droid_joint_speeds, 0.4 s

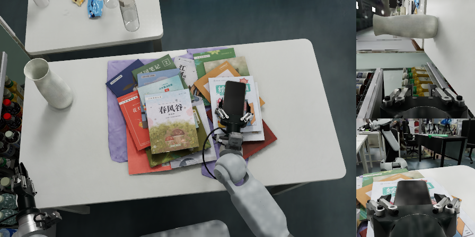R joints -59 70 10 100 34 -18 45, 596 -303 58, 89 -33 -31, -35 -94 0, 90. L joints 93 -43 -37 -108 41 22 -6, 500 464 108, 96 20 -18, -17 -4 -98, 30. Camera 185 -4 1133, 33 -7 -94, -20 -98 0

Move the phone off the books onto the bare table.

[0.00, 0.01, 0.00, -0.03, 0.00, 0.04, -0.02, 0.33, 0.00, 0.00, 0.00, 0.00, 0.00, 0.00, 0.00, 0.66]
